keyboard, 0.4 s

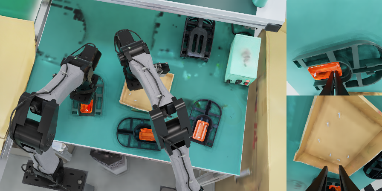R -32 1198 417, -1 100 -1, 25 -1 -97, 26. L -202 1231 379, -2 100 -5, 33 5 94, 3. Camera 1262, 0 96 30, 100 0 0

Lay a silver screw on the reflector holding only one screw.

R> a2 f4 w1 L> a1 f4 x3
